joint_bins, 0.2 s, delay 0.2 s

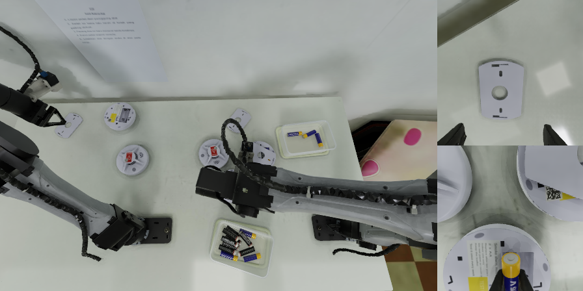R joints 75 106 75 -57 15 85, 127 9 55, 25 -4 -97, -16 -99 0, 13. L joints 43 127 111 -72 8 70, 339 591 76, 12 -7 -99, -46 -89 1, 71. Camera 43 73 624, 33 -1 -94, -2 -100 0

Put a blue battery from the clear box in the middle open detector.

129 128 129 127 128 129 23 128 128 128 128 128 128 197
